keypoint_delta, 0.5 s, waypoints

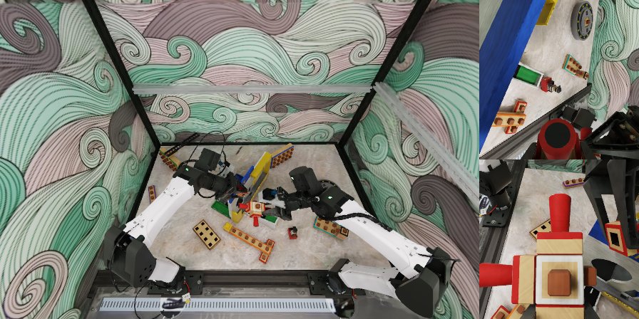R 78 635 310, -82 57 6, 0 -11 99, 30. L 2 634 375, 78 62 6, 62 -78 6, 31. Camera 876, -1 76 65, 100 1 0

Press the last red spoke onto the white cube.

R514526505495473472485480410 L518503478496500493538454496
